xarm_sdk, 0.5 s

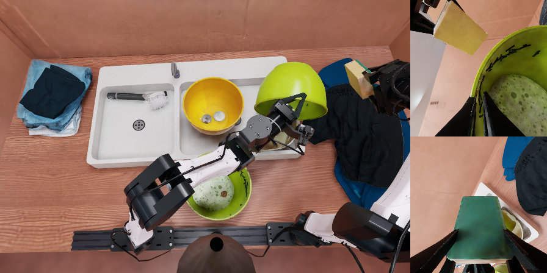R 339 -371 372, 73 16 -67, -54 -47 -70, 55. L 340 -230 307, 63 -77 13, 15 -4 -99, 7. Camera 3 19 887, 38 2 -93, -3 -100 -4
right.set_servo_cartesian([339.2, -370.6, 371.8, -133.5, -14.8, -64.0])
right.set_gripper_position(510)
left.set_servo_cartesian([339.9, -230.0, 306.8, -82.7, 5.2, -140.1])
left.set_gripper_position(66)

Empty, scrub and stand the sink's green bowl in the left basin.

right.set_servo_cartesian([339.1, -370.6, 371.8, -133.5, -14.7, -63.9])
right.set_gripper_position(133)
left.set_servo_cartesian([293.4, -216.7, 276.8, -75.6, 18.0, -143.1])
left.set_gripper_position(0)
